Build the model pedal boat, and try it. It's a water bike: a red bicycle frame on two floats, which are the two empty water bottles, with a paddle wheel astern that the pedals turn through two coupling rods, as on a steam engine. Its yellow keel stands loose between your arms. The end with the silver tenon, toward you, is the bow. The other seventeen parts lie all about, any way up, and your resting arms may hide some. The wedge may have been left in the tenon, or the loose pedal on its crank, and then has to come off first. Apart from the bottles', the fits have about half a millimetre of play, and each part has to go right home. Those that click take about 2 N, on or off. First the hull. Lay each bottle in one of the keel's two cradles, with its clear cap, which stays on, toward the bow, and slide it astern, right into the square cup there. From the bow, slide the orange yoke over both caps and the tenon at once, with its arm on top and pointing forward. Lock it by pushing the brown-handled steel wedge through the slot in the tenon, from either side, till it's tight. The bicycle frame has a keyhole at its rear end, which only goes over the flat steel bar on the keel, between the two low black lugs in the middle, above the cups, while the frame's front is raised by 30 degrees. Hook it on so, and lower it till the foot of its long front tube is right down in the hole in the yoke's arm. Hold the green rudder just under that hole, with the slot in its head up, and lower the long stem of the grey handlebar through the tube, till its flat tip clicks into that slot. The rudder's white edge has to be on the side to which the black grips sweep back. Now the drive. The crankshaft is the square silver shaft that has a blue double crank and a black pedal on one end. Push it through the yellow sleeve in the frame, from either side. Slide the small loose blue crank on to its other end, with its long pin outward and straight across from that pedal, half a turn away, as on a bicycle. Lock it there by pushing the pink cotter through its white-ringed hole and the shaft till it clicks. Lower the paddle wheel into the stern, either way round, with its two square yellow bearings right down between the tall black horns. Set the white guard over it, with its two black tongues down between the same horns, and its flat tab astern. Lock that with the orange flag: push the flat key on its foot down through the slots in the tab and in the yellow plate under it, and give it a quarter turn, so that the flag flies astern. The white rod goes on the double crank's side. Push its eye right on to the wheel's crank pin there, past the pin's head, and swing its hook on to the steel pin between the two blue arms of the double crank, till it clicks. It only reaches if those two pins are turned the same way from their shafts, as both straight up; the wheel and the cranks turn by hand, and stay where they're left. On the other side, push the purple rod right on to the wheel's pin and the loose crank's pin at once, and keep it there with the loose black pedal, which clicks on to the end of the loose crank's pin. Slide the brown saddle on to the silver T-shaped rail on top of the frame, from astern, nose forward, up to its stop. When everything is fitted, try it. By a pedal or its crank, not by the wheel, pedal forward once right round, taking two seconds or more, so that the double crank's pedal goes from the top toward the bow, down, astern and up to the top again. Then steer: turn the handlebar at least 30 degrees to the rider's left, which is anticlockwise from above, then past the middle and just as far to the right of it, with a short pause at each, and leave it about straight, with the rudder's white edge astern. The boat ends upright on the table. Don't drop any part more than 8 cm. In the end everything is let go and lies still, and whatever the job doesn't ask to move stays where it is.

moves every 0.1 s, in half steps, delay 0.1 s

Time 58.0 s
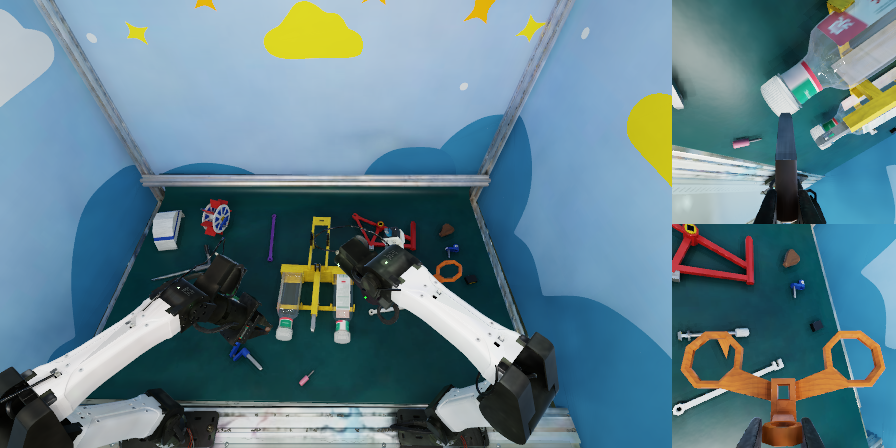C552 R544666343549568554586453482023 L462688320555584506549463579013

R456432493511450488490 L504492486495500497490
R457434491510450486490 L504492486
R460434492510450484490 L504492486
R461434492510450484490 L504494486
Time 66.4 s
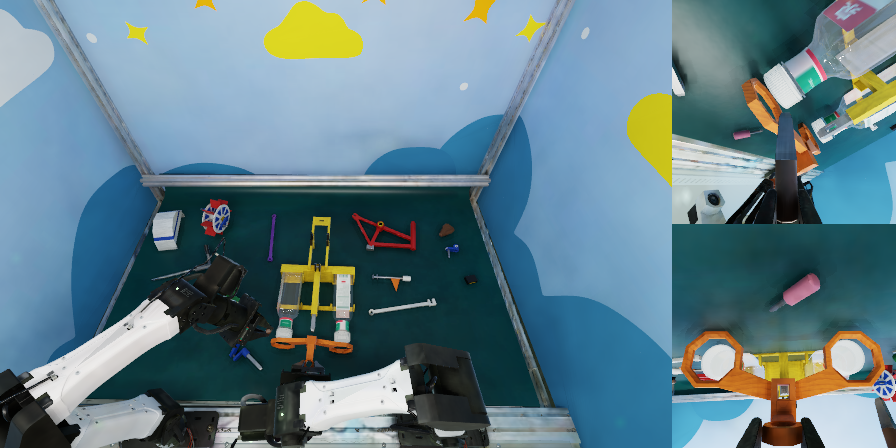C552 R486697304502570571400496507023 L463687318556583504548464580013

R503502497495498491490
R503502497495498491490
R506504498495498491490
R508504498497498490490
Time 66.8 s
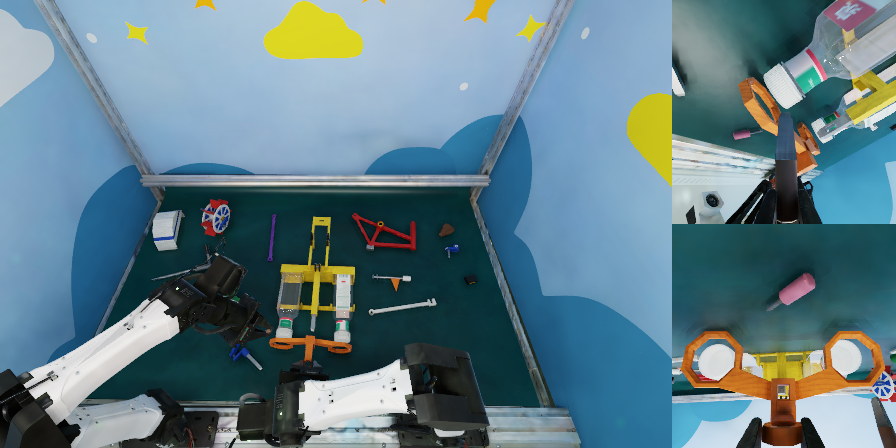C552 R485696304502571571400496507023 L463687318556583504548464580013

R508504499498500492490
R506502498
hold
hold
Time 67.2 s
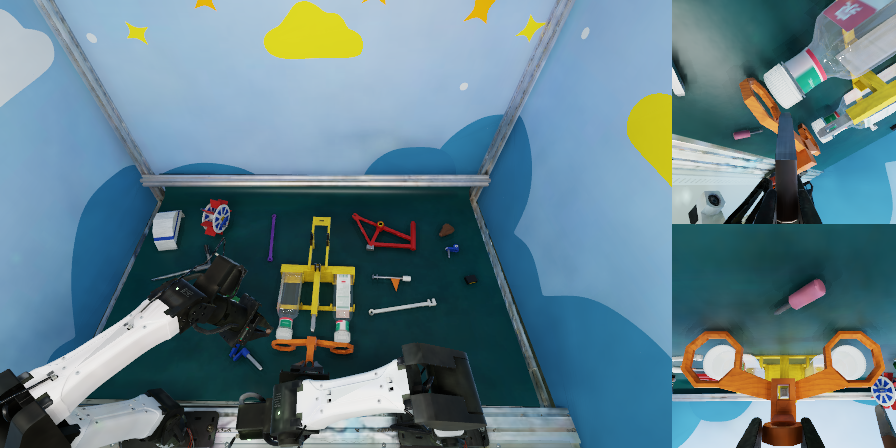C552 R486697303504572570400500506023 L463687318556583504548464580013

hold
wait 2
R497500505
R497500511500498500490
R499500515
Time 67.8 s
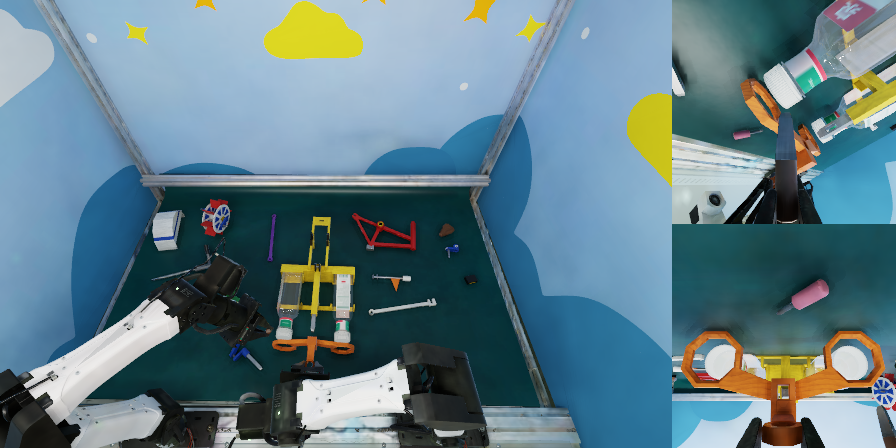C552 R486697304505572570400501506023 L463687318556583504548464580013

R497502516
R497500509
R497500505
hold
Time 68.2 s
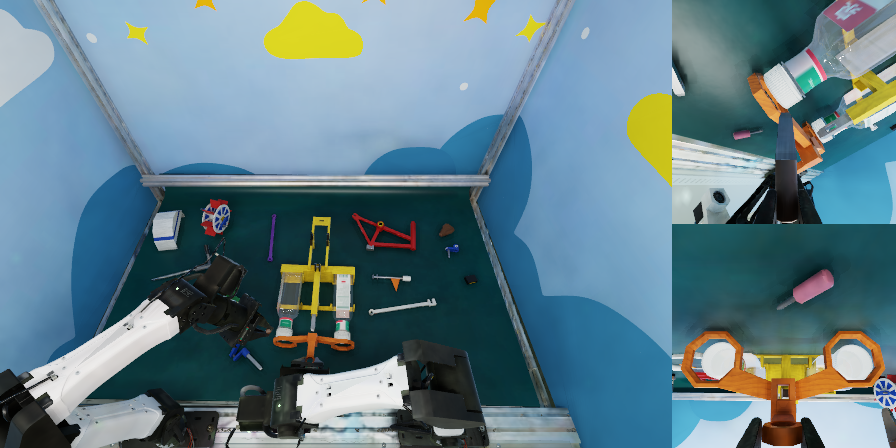C552 R486697306506572570400502506023 L463687318556583504548464580013

hold
hold
hold
hold
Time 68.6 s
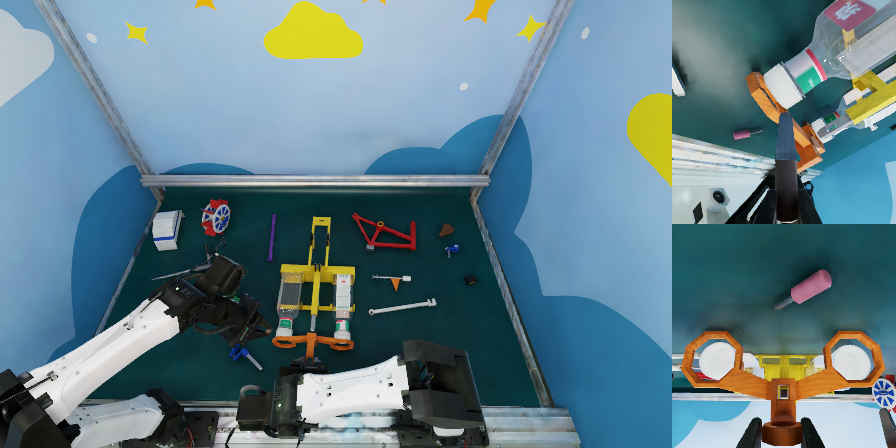C552 R486697306505572569400502506023 L463687318556583504548464580013

hold
hold
hold
hold
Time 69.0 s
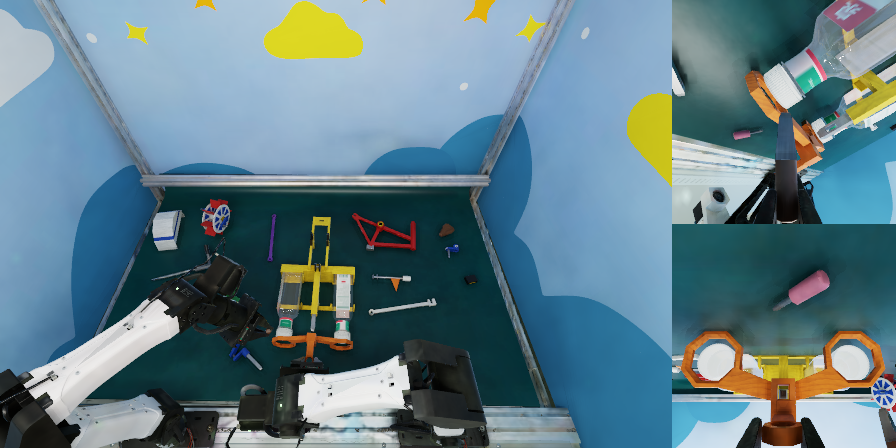C552 R486698306504572570400501505023 L463687318556583504548464580013

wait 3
R501498504
R501500508
R499500511
R499500509
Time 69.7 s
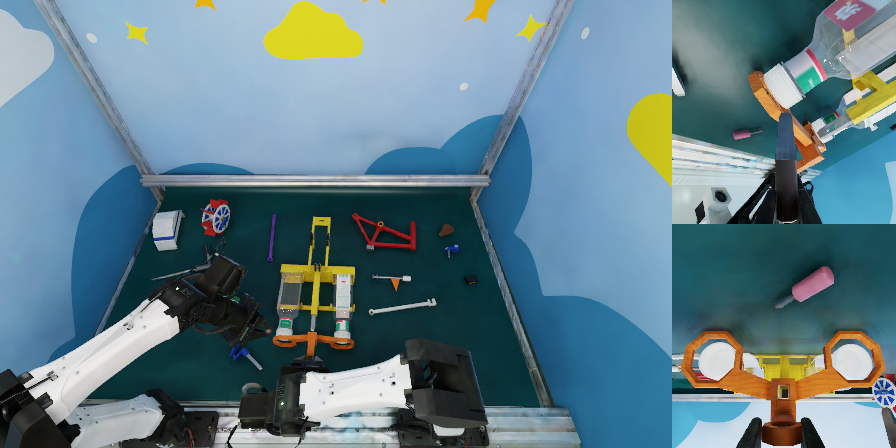C552 R486697307505572569400501506023 L463687318556583504548464580013

R498500507
R499500509
R498500507
R498500507
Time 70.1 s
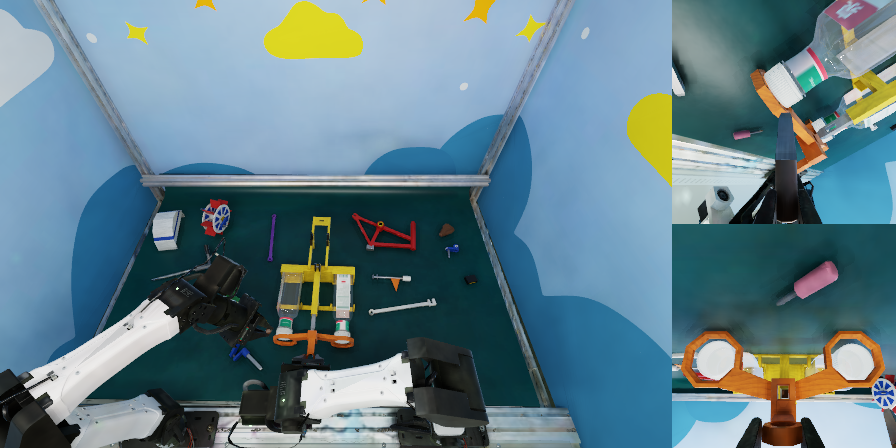C552 R486697307504572569400501505023 L463687318556583504548464580013

R499502504
hold
hold
R499500504
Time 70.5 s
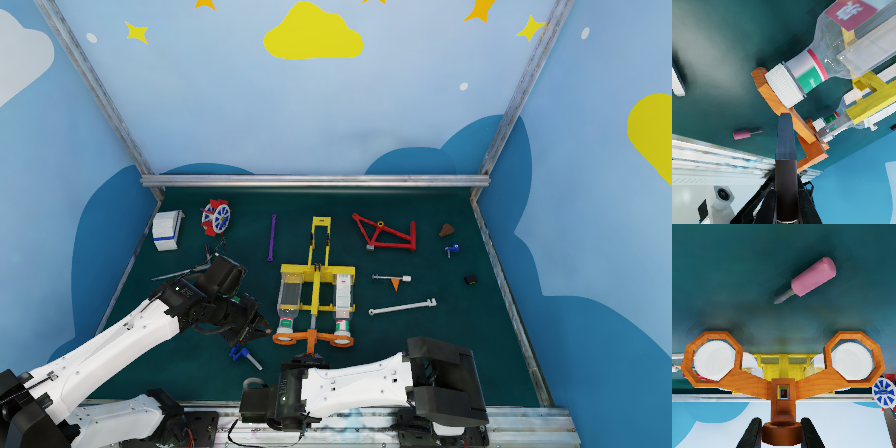C552 R486697308504572569400501505023 L463687318556583504548464580013

R500498506
R501498508
R501498508
R501500510
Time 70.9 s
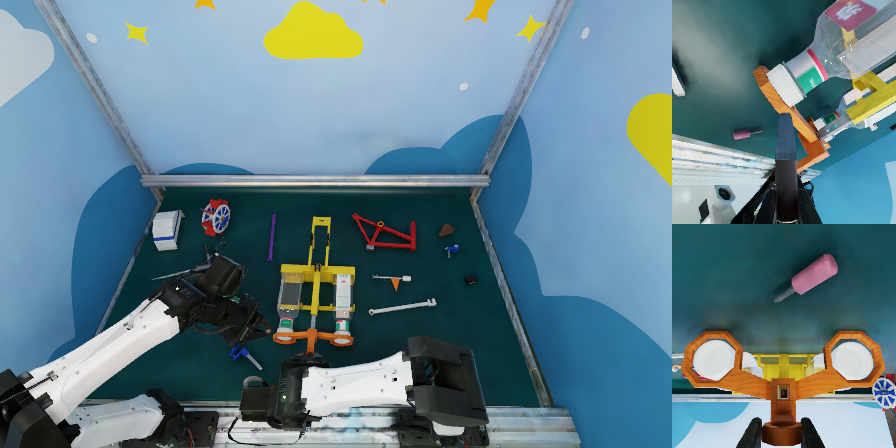C552 R486697308504572569400501505023 L463687318556583504548464580013

R502500512
R501500508
R502500506
R502500506
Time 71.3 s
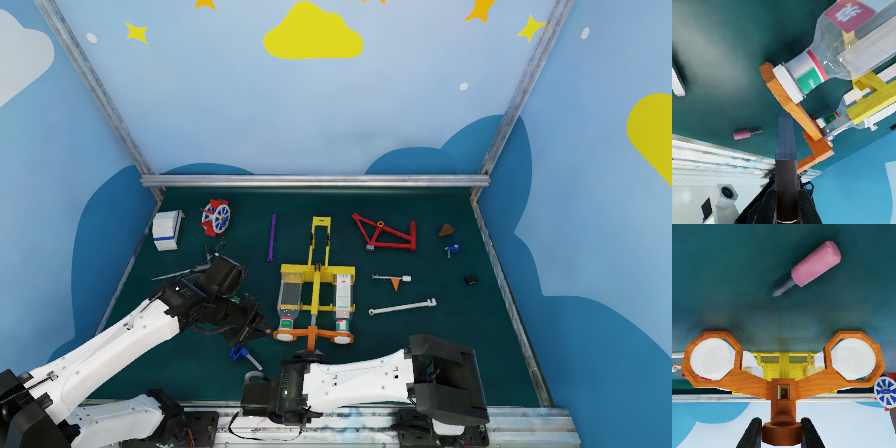C552 R486697310504572569400500506023 L463687318556583504548464580013

R501502504
hold
hold
hold
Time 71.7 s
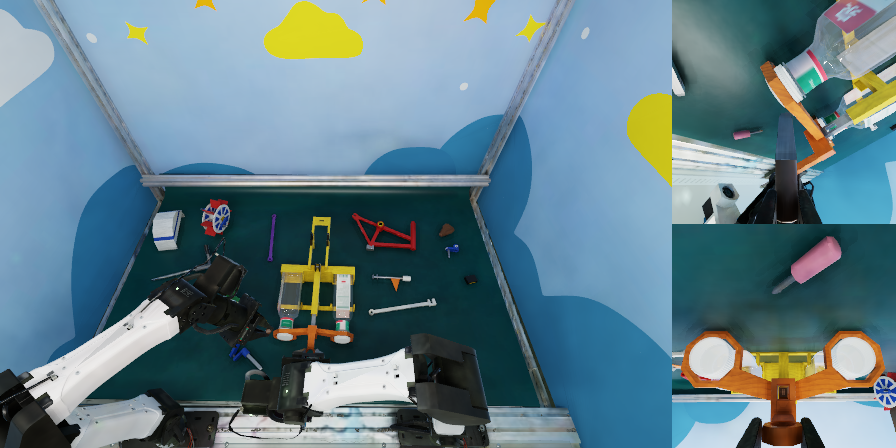C552 R486697310504572569400500505023 L463687318556583504548464580013

R499500509
R497500518500498500490
R498500526
R498500526
R499500521502496499490
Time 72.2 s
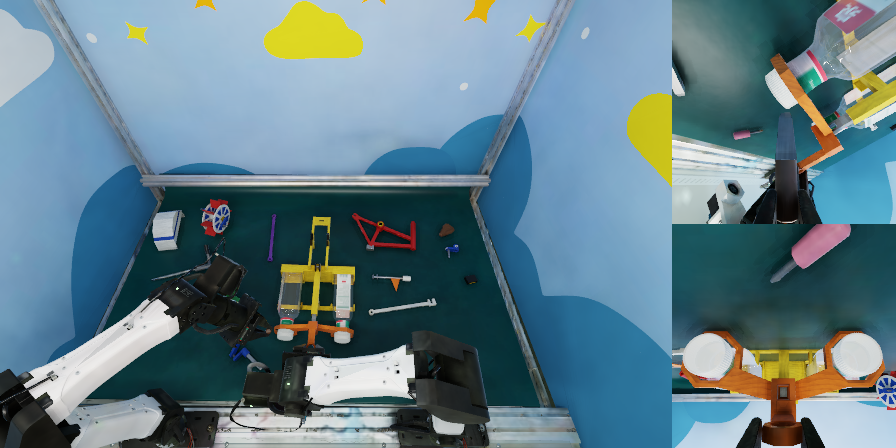C552 R486697314504572570400500506023 L463687318556583504548464580013

R498500520
R497500511
R497500511
R499500511
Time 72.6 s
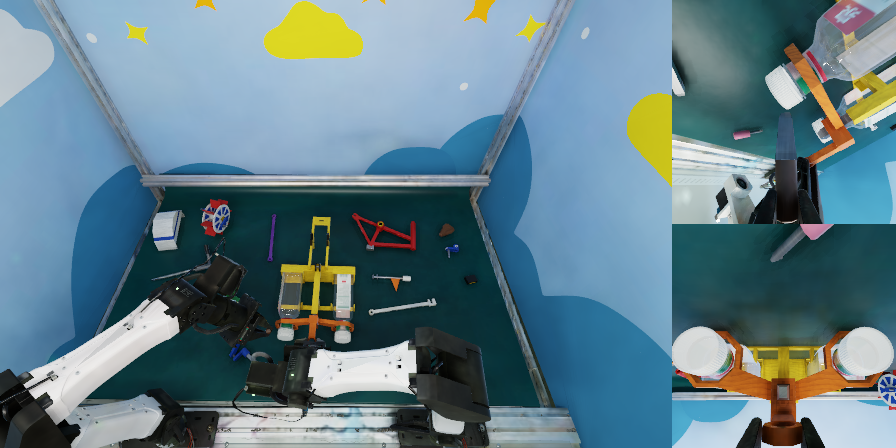C552 R487697317504571570400501505023 L463687318556583504548464580013

R500500513
R499502511498500501490
R501502508
R500502506
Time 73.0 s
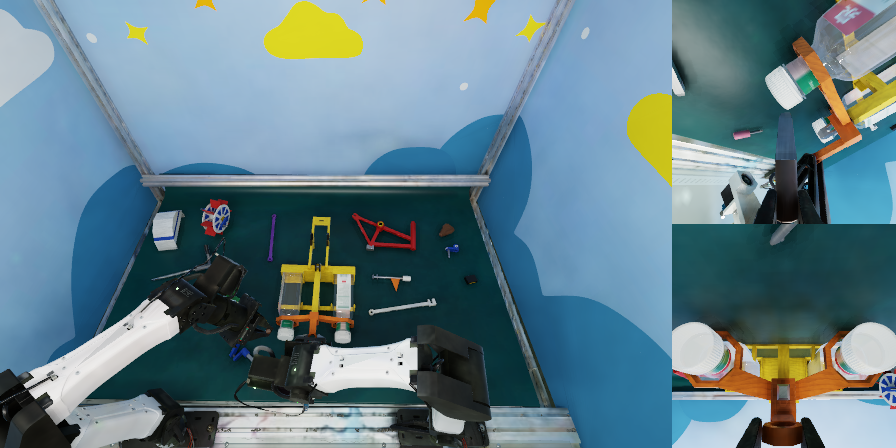C552 R487697319504571571400500505023 L463687318556583504548464580013

R500502506
hold
hold
hold
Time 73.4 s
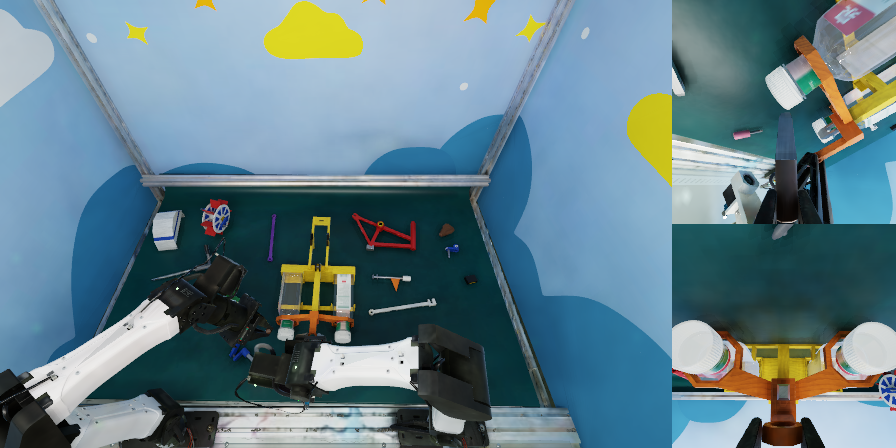C552 R487697320504571570400501504023 L463687318556583504548464580013

hold
hold
hold
hold
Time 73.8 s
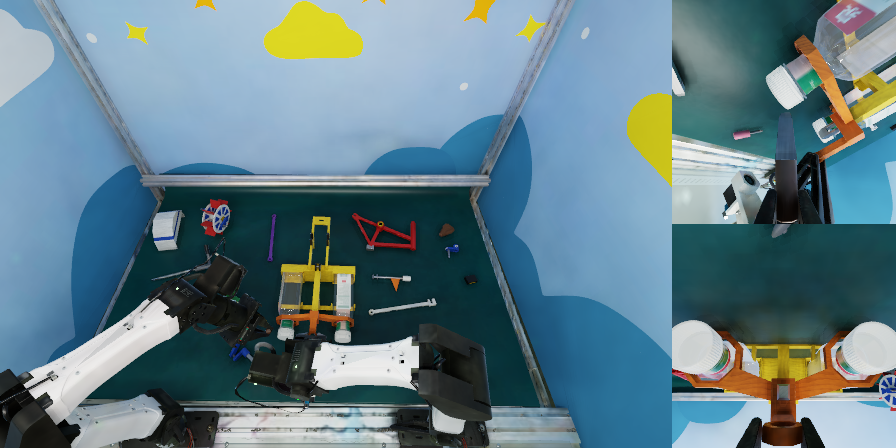C552 R487697320504571570400501504023 L463687318556583504548464580013

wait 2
L499500504510512499490
L501500508518524498490
L501502510527536498490
L503502510531542498490
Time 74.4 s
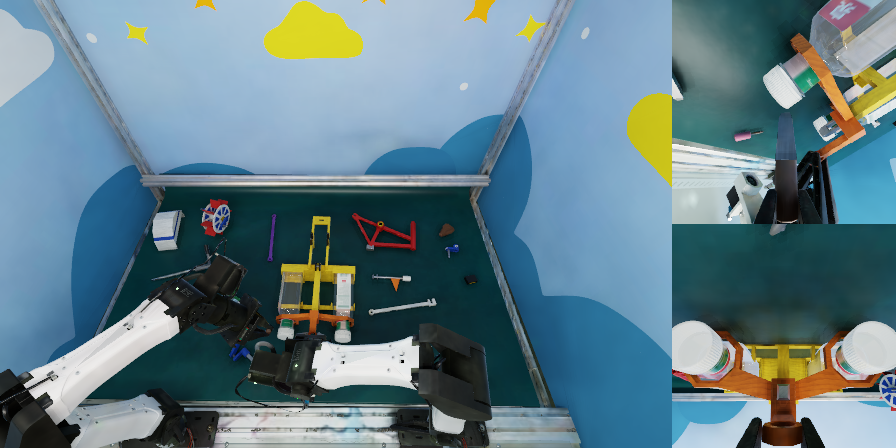C552 R487697320503571570400500505023 L463686318556583504553461575013

L505504509531546498490
L504506507531548498490
L504508507531548498490
L504508507532550496490
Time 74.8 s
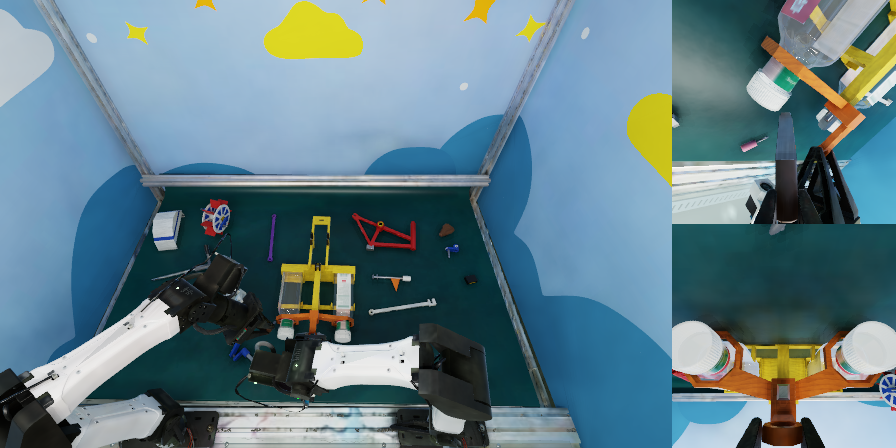C552 R487697320503571570400500505023 L463686319557582505566451556013

L504510507532550496490
L504512507532550496490
L506512504532550496490
L506512504532550496490
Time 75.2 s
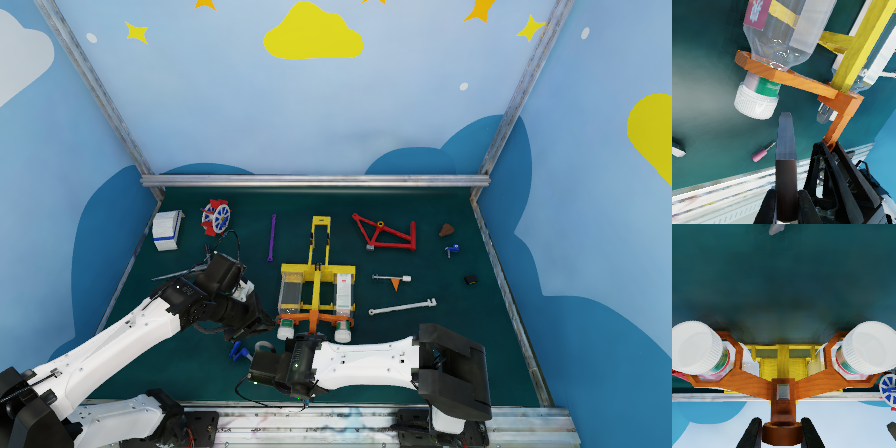C552 R487697320503571570400500505023 L463687321559581505575443532013

L506510506532548496490
L506510506533548498490
L506510506535548497490
L504510507534550495490
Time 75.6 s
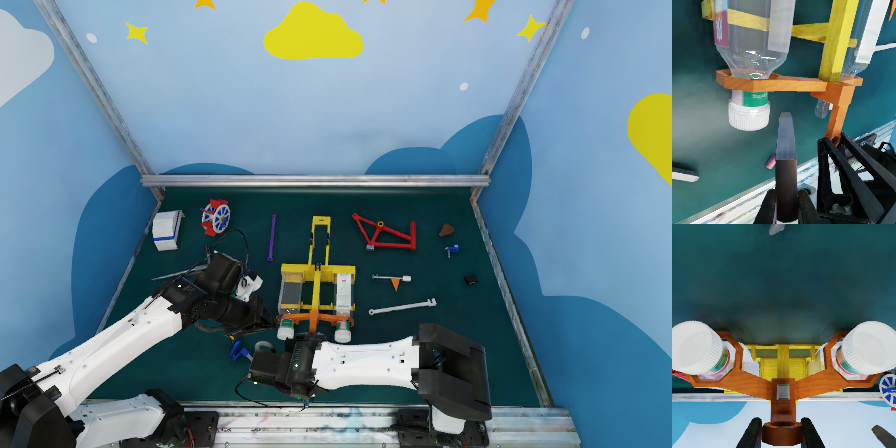C552 R487697320503571570400500505023 L464687322560580505579439506013

L504510507534550495490
L505510509534548495490
L506510506534550495490
L506510506536548495490
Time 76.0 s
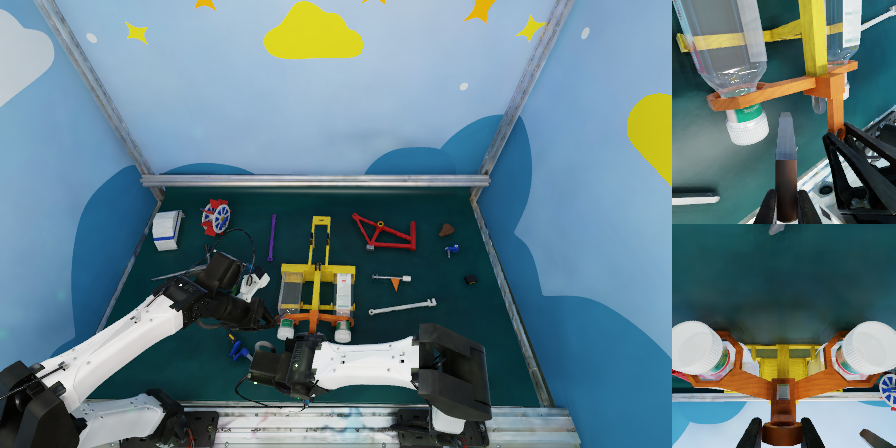C552 R487697320503571570400500505023 L464688323562579504577440479013

L506510506536548495490
L506510506536548495490
L507508508536548495490
L507510508538548494490
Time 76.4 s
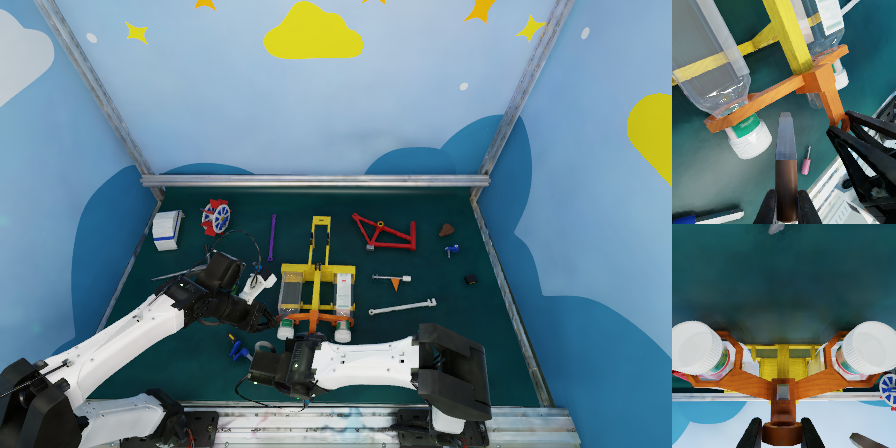C552 R487697320503571570400500505023 L464689324563577504570445454013

L507512508538548494490
L506512506538548494490
L507512508538548494490
L509512508538548494490
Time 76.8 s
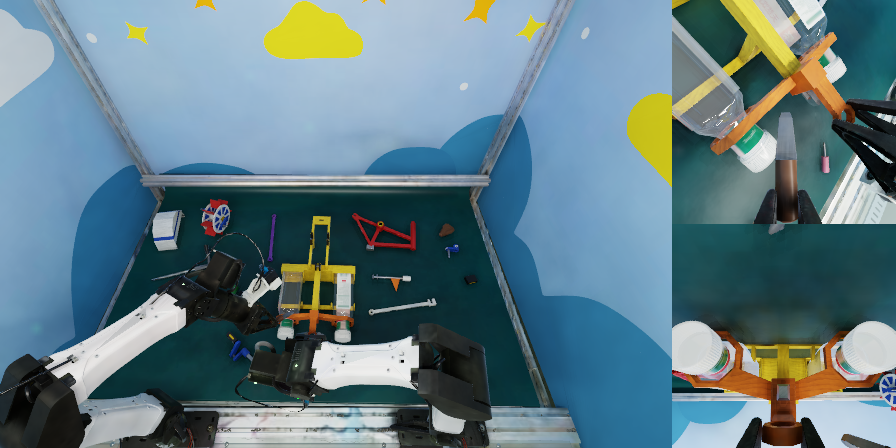C552 R487697320503571570400500505023 L464690325564577503558455432013

L509514508538548494490
L507516508538546494490
L507518508538546494490
L507518508538546494490
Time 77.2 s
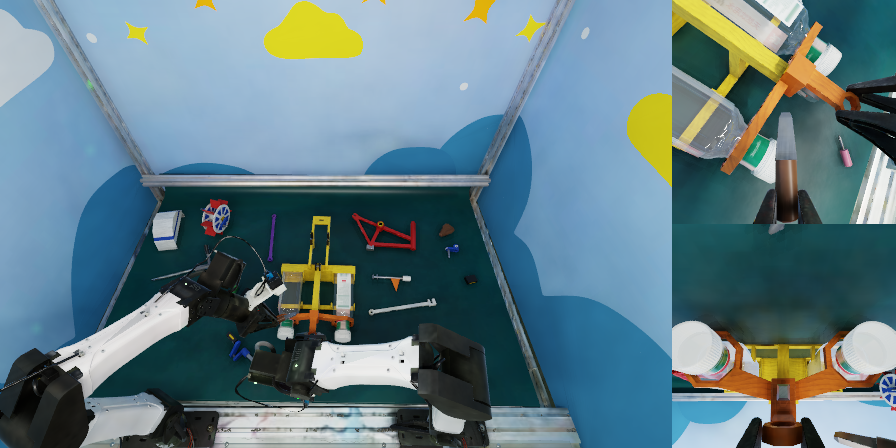C552 R487697320503571570400500505023 L464692327565576503542468415013

L509526508540546493490
L509532508541548491490
L507536508539542491490
L509530510535536491490
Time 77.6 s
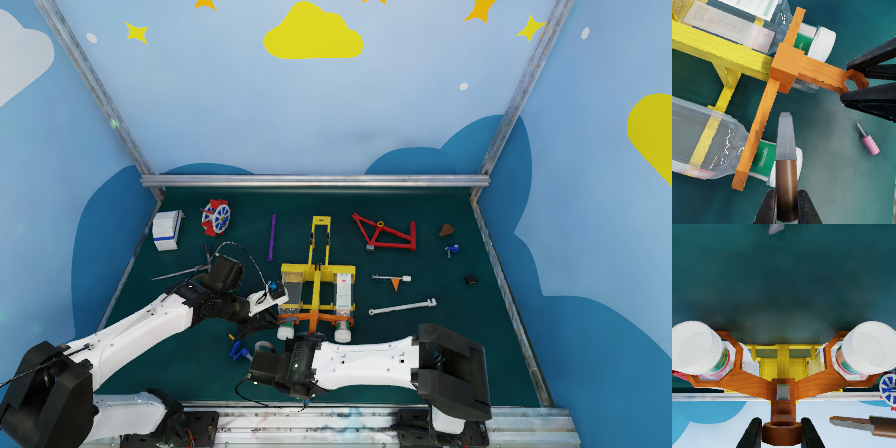C552 R487697320503571570400500505023 L464697328566575503523483404013

L510522511530530490490
L511512509522522491490
L514508504514516491490
L516508499508514493490
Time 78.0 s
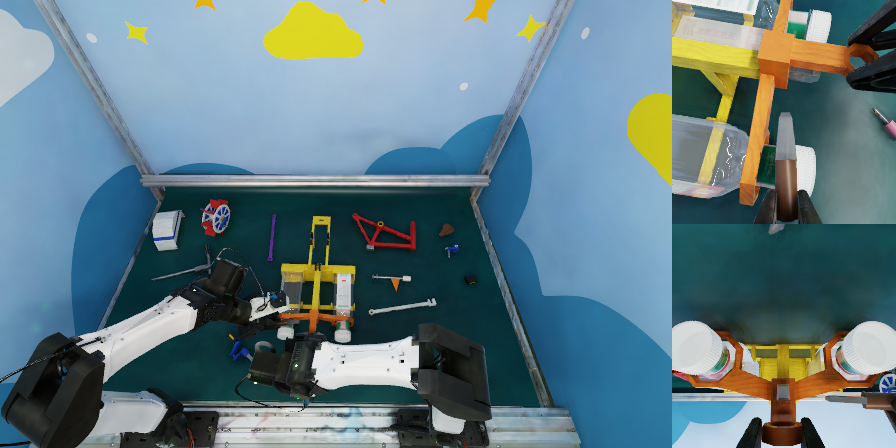C552 R487697320503571570400500505023 L465701329567574504511496401013

L520512496504512494490
L519514494503510495490
L518512492503510495490
L512510492501508496490
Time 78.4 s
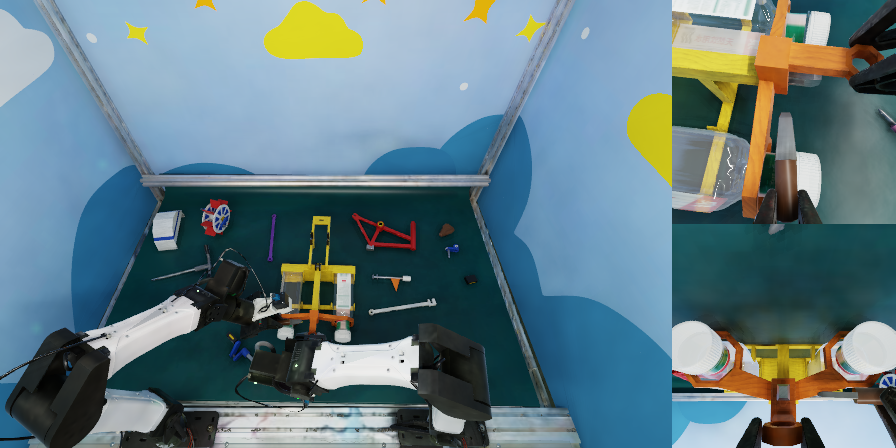C552 R487697320503571570400500505023 L467702329568573504508498400013

L509508495501506496490
L506506494501506496490
L506506494501506496490
L504506494499504496490
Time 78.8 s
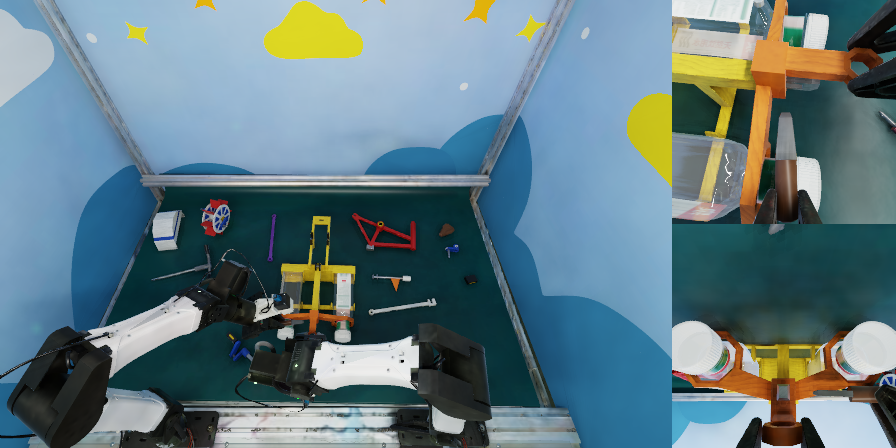C552 R487697320503571570400500505023 L467702329568573504507499400013

L504506494499504496490
L504506494
L504502494
L503500497
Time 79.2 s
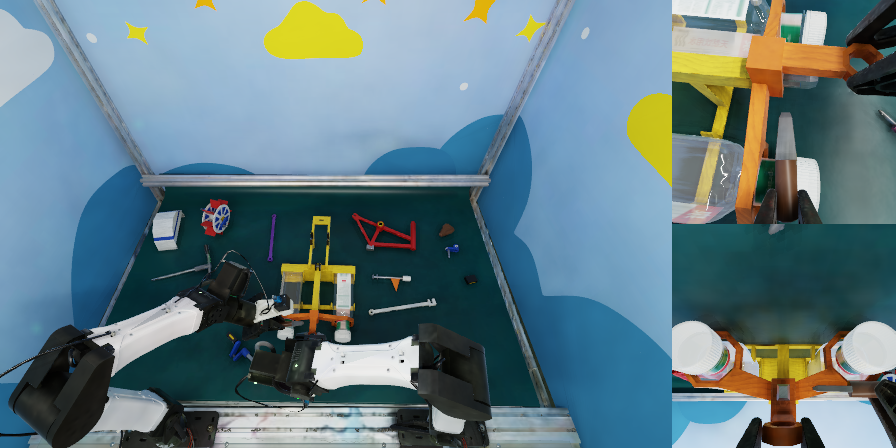C552 R487697320503571570400500505023 L467703329568573503506499400013

L503498497
hold
hold
hold
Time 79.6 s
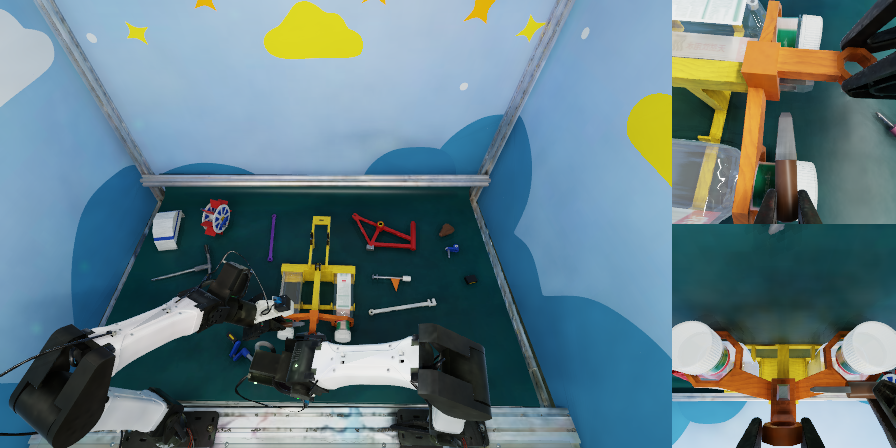C552 R487697320503571570400500505023 L468703329569572502505499400013

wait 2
L505500503
L511498503
L514498504500496500490
L515496508500498500490
L516496510
L514496510503498501490
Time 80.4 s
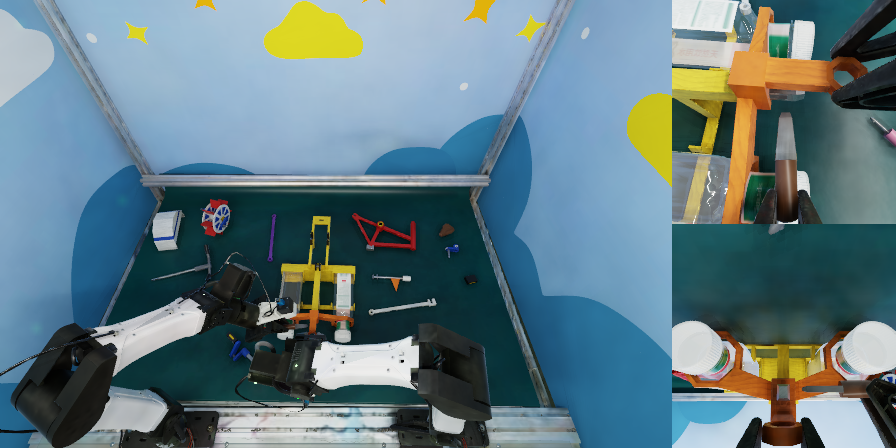C552 R487697320503571570400500505023 L470703327570572501503498400013

L513492513
L507490516504496501490
L504492520504494501490
L502492520504494501490
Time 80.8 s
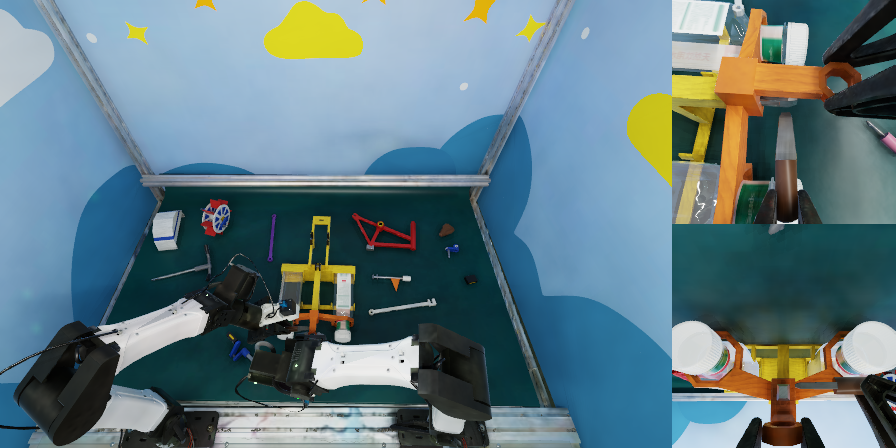C552 R487697320503571570400500505023 L471703326570572499502497400013

L502492518504494501490
L502492518504496501490
L501492516504496501490
L501494515
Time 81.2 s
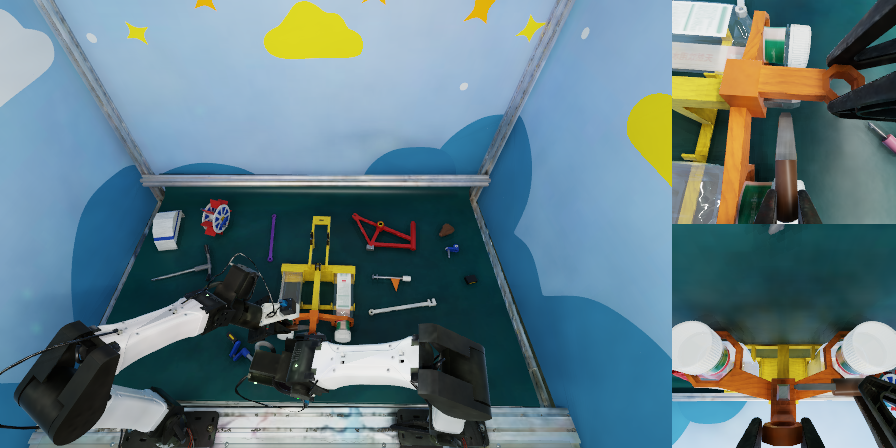C552 R487697320503571570400500505023 L472703327570571500503498400013

L499496511
L498498507
L499498504
hold
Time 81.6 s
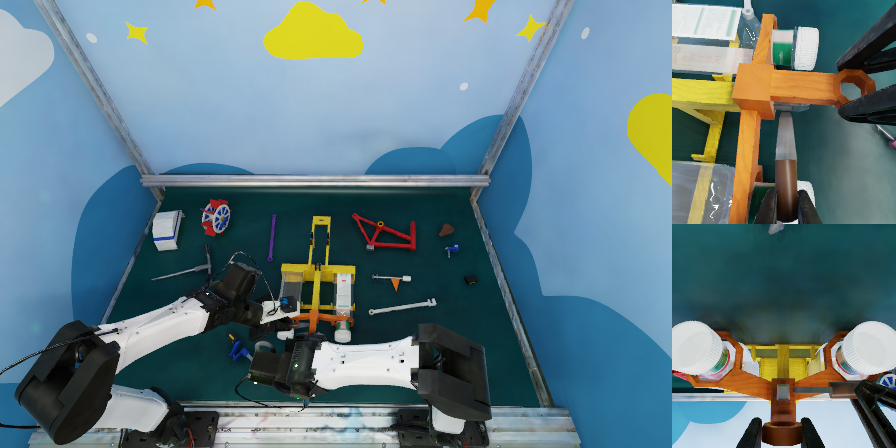C552 R487697320503571570400500505023 L472703328570572502504499400013

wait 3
L503500501
L504500501
L507500502
L507498502
L509498501
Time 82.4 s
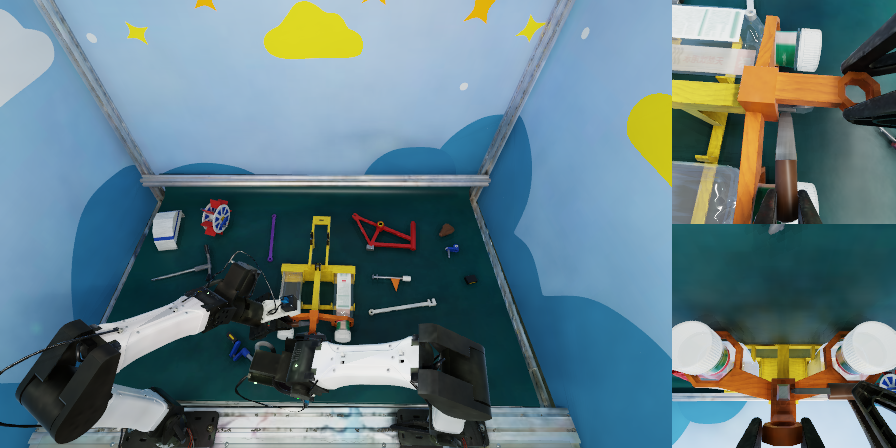C552 R487697320503571570400500505023 L472702329570572502504499400013

L510500499
L510500499
L510500499
L508500498
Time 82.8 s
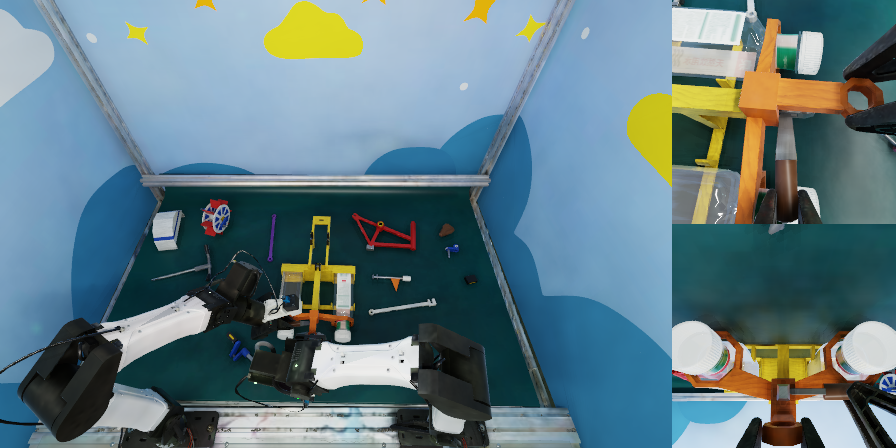C552 R487697320503571570400500505023 L473702329570572502504499400013

L506500498
L504500499
L504500499
L504500499
hold
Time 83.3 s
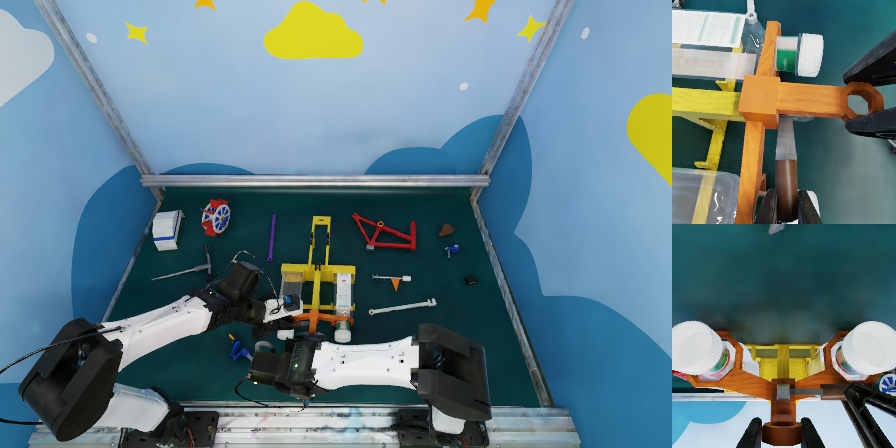C552 R487697320503571570400500505023 L474702329570572502504499400013

hold
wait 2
L504500501
L509500503501498502490
L515500501
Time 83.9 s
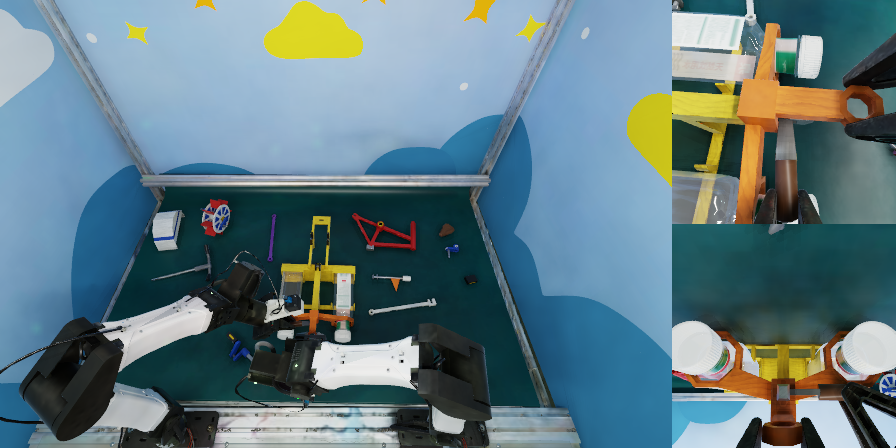C552 R487697320503571570400500505023 L474702329570572502504499400013

L515500501
L513500502
L509500503
L507502502
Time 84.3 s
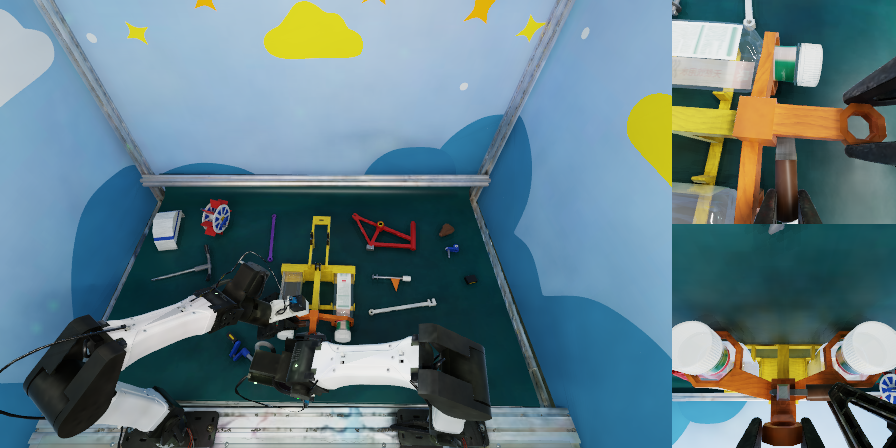C552 R487697320503571570400500505023 L477702329569572503504500400013

L507502502
L507502502
L507502502
L507502502
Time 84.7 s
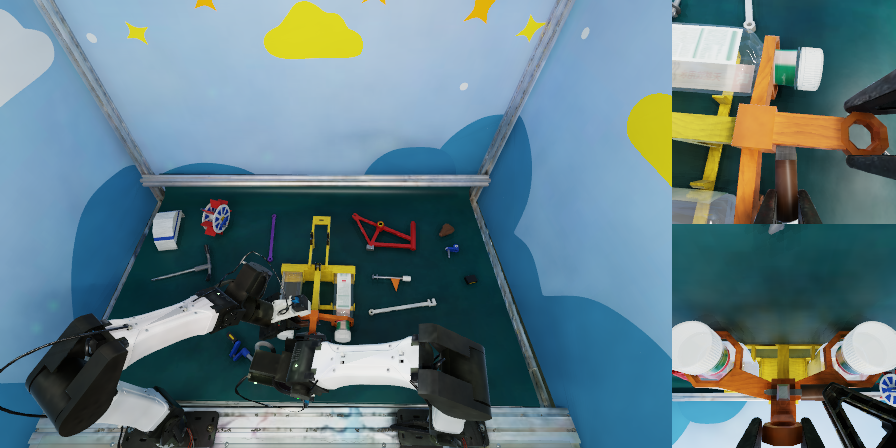C552 R487697320504571570400500505023 L478702329569572503505499400013

L507500502
L506502500
L504502501
L504502501
L504500501
L504502501
L504502501
L504502501
L504502501
L504502501
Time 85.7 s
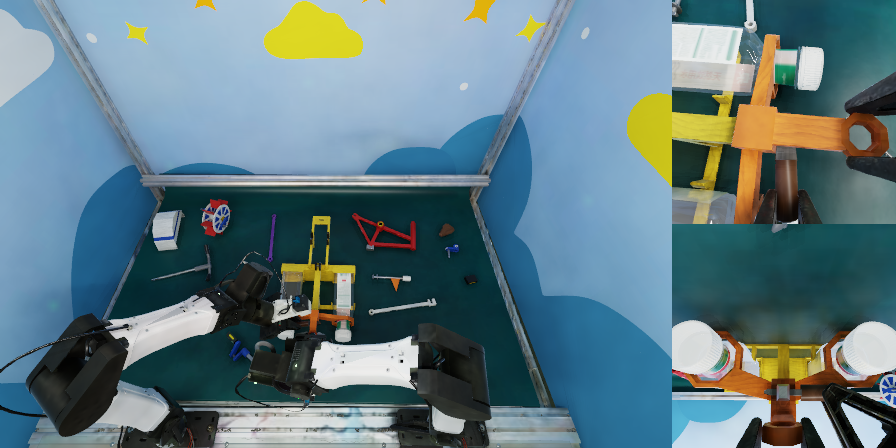C552 R487697320504571570400501504023 L478702329569572503505500400013

L504502501
L504502501
R501500497 L500502500
R503500497 L496502501
R506500498499500498516 L496504499499500503514
R508500498499502498516 L495504497499500503510
R512494492499502496512 L489502491497502503508
R511482484501502496500 L480496485497504503500
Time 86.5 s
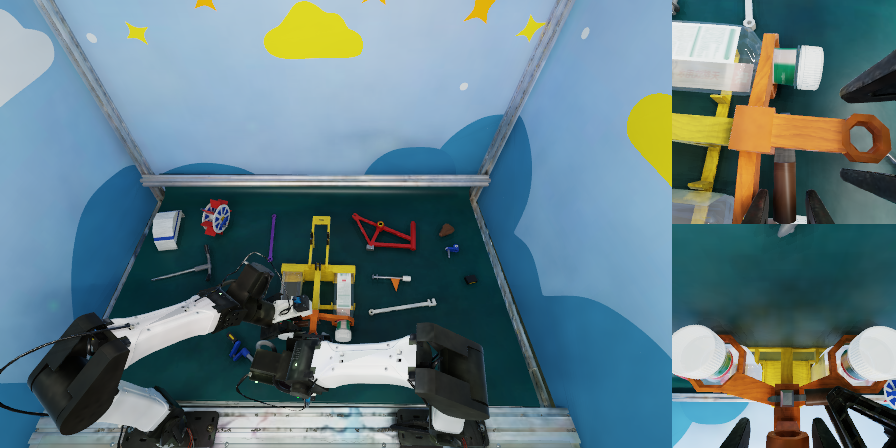C552 R488698321505572570400502506038 L478703329569573503505499400023

R511470475 L470486485495504504500
R510462472 L463478485494504502500
R507450464501498496500 L461462490497504499500
R510442459 L460454494501502497500
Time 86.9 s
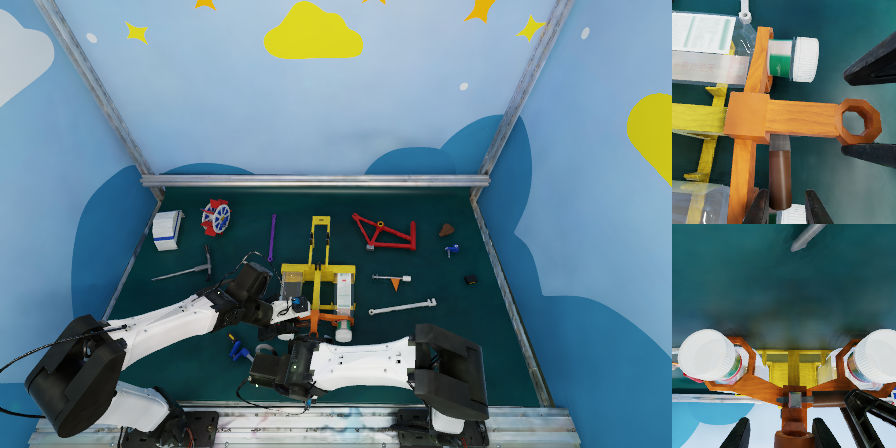C552 R489698319508572569400503509038 L476702328567574502505498400022

R507428451 L470462493
R507418445503498497500 L480474490
R498402448503496501500 L487486487499504496500
R493392454504496505500 L489492487
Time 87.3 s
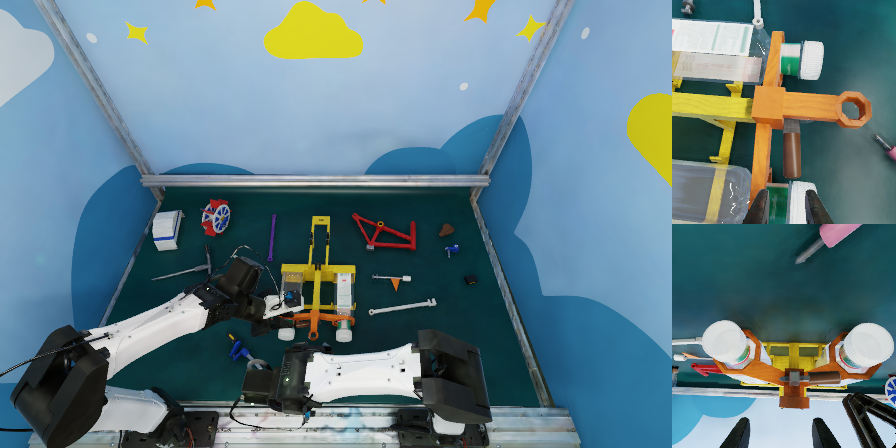C552 R489692312509572569400504508038 L473698329567574504506500400022

R500410466504496505500 L490490489
R502406480502496508500 L490492489
R501398491502494512500 L490492489
R494382496502492518500 L492494488
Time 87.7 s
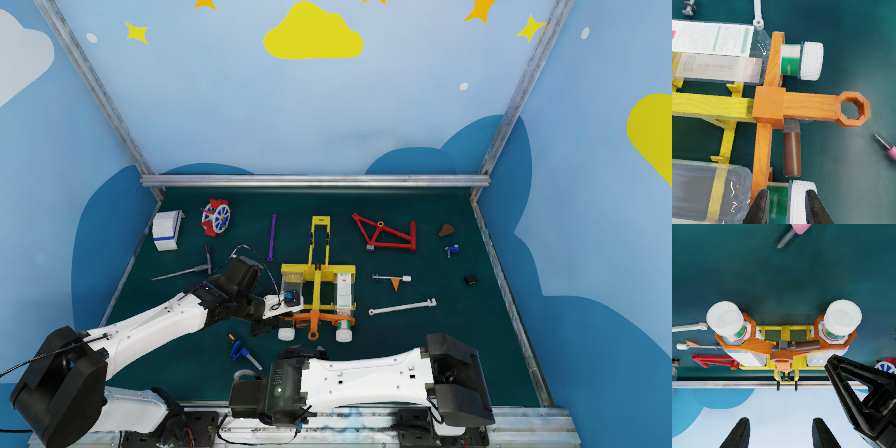C552 R486682308506572569400501507038 L473697330568573505506501400022

R496372499500494527500 L494500487
R501372502497496528500 L494506489
R506378504495496529500 L496508493
R510388524489506531500 L496508495
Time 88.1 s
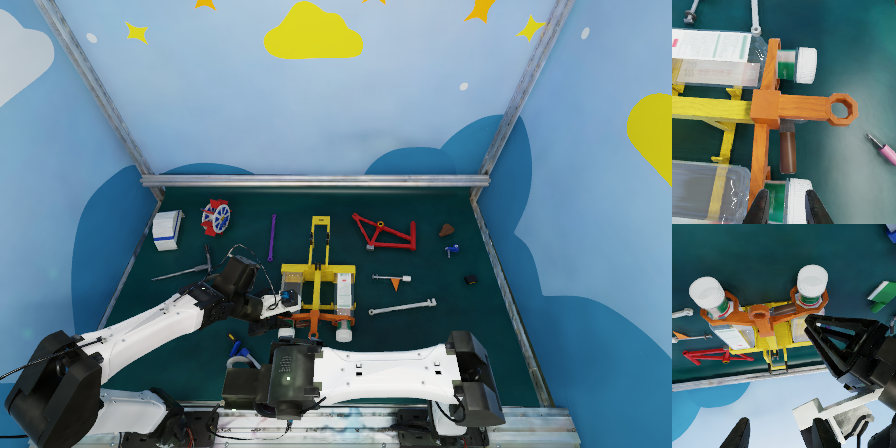C552 R483667308496573568401487508038 L473695329569572503505500400022

R517400541485514530500 L497506499
R518422536487512523500
R516444537480512521500
R516462537473514519500
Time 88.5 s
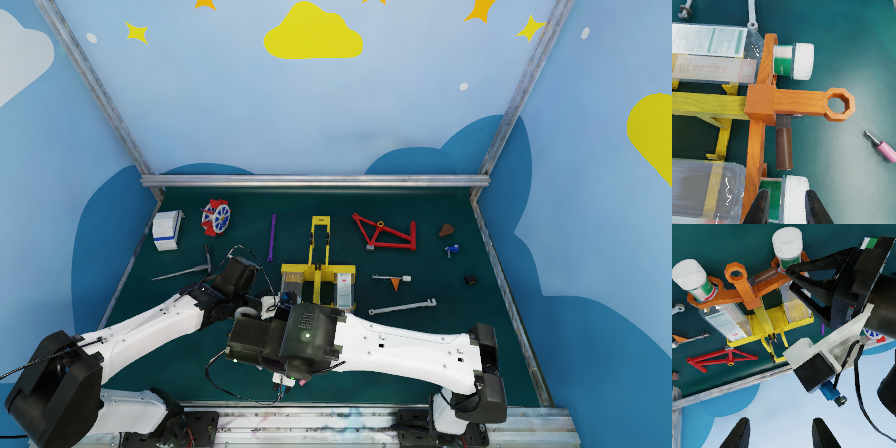C552 R484656316493577564405475519038 L472696328569573503505499400022

R514468550468520525500
R510476558468522525500
R509486554466520526496
R507490553465520528500
